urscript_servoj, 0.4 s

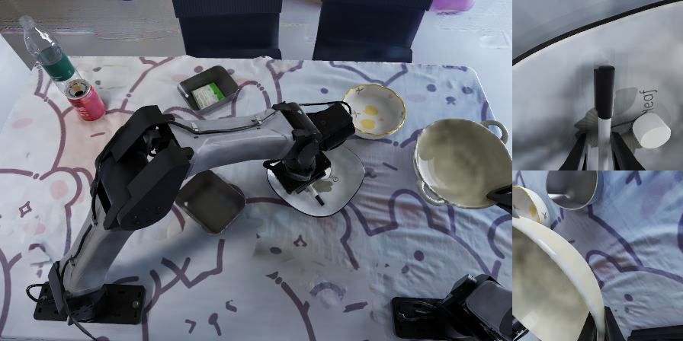R joints -45 67 52 -72 -30 4, 190 -394 150, 39 33 -86, -64 -57 -52, 7. L joints -57 130 102 -50 -1 -92, 268 -72 30, 12 -15 -98, 56 -81 19, 24. Camera -77 -1 737, 46 4 -89, 5 -100 -2
servoj([-0.7939, 1.1668, 0.9102, -1.2582, -0.5278, 0.0715]) # right
rq_move(235) # right
servoj([-0.9937, 2.2693, 1.7827, -0.8792, -0.0101, -1.6093]) # left
rq_move(189) # left

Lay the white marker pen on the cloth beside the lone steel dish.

rq_move(255) # right
servoj([-0.9946, 2.2717, 1.7870, -0.8753, -0.0085, -1.6101]) # left
rq_move(255) # left
